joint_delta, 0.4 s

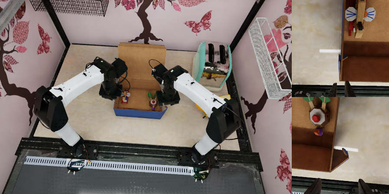R joints 38 92 80 -77 0 25, 223 -126 146, 1 1 -100, 24 -97 -1, 51. L joints -33 94 81 -77 0 -33, 239 141 144, 0 0 -100, -4 -100 0, 12. Camera -184 -35 915, 50 1 -87, 6 -100 2

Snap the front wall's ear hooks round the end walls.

R508512498507501747501 L500500500500500500499
